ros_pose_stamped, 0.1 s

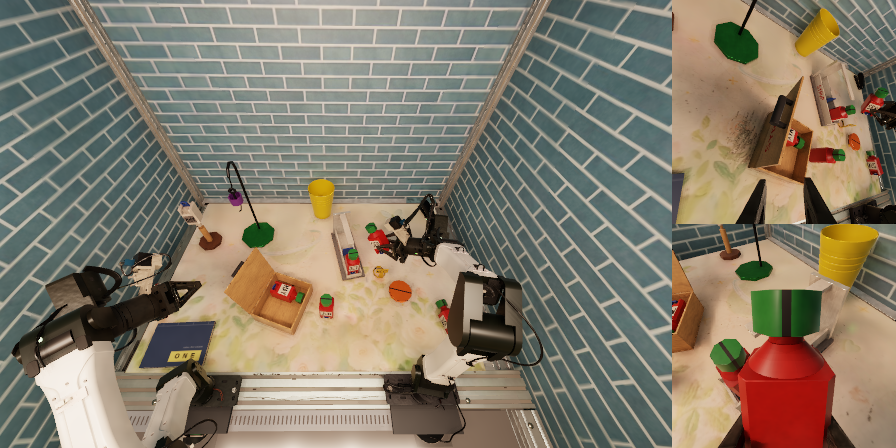R 399 -227 154, 44 78 -44, 86 -51 -4, 46. L 186 284 270, 70 -42 -57, -1 -81 58, 26. Camera -58 -60 801, 64 -1 -77, -1 -100 1
right_pose: {position: {x: 0.3994, y: -0.2274, z: 0.1540}, orientation: {x: -0.742, y: -0.412, z: -0.450, w: 0.277}}
right_gripper: {position: 0.0459}
left_pose: {position: {x: 0.1857, y: 0.2837, z: 0.2703}, orientation: {x: 0.880, y: 0.111, z: 0.363, w: 0.285}}
left_gripper: {position: 0.0264}

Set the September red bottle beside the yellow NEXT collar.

right_pose: {position: {x: 0.4137, y: -0.2501, z: 0.1501}, orientation: {x: -0.692, y: -0.415, z: -0.511, w: 0.296}}
right_gripper: {position: 0.0346}
left_pose: {position: {x: 0.1857, y: 0.2835, z: 0.2704}, orientation: {x: 0.880, y: 0.111, z: 0.363, w: 0.285}}
left_gripper: {position: 0.0262}
